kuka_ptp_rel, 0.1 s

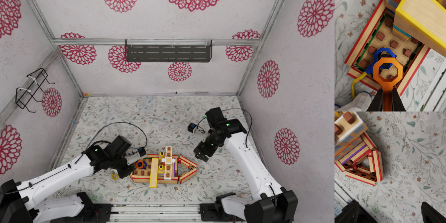R joints 14 72 71 -75 -10 -36, 223 -216 191, 18 23 -95, 78 -63 0, 91. L joints -44 68 47 -47 9 16, 169 106 110, 17 -35 -92, -88 -47 1, 14. Camera -130 -65 890, 63 1 -77, 0 -100 -1

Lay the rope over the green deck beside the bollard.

R: GRIP(91.8)
L: PTP_REL {A1 -0.17, A2 0.50, A3 -0.17, A4 0.20, A5 -0.25, A6 -0.12}
L: GRIP(0.0)
